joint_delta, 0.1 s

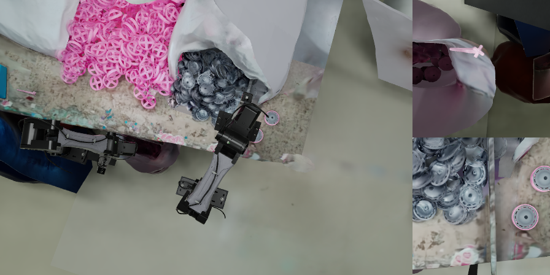R joints -13 76 99 -85 -5 -12, 269 -353 306, 46 -1 -89, 0 -100 1, 92. L joints -76 99 46 -55 -4 100, 63 140 -14, 2 32 -95, -5 94 32, 29. Camera 17 -303 1351, 16 3 -99, 30 -95 1

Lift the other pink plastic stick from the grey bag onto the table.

L509626429711528519499
